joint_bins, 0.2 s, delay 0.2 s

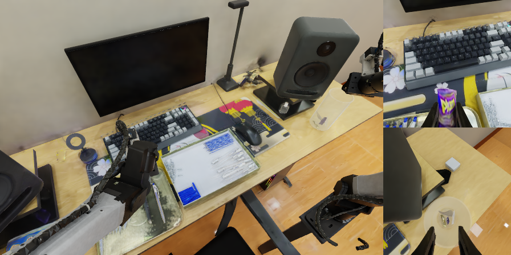R joints -47 75 61 -32 -3 -3, 260 -666 213, 52 -48 -71, -67 -74 1, 31. L joints -47 115 75 -2 -28 -23, 413 71 108, 79 -16 -59, -20 -98 -1, 23. Camera 53 77 644, 56 -30 -77, -48 -88 0

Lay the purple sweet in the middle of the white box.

128 128 128 128 128 128 87 119 137 141 123 129 127 54
